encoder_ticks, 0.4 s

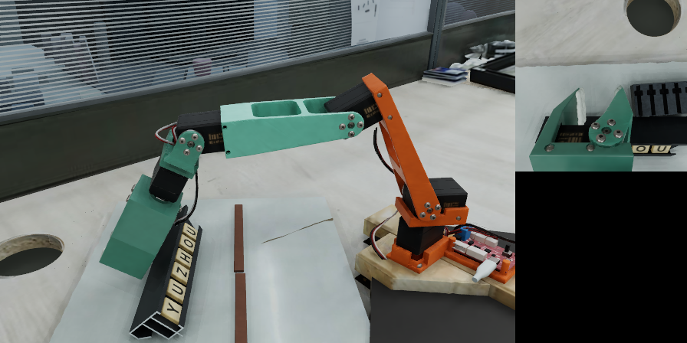R joints -18 22 -24 56 -87, 251 77 55, 46 13 -88, 24 -97 -1, 27. Camera 53 400 298, 21 -88 -42, -97 -23 -1
1840,2302,1778,2691,1061,27

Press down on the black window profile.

1834,2285,1851,2636,1056,28
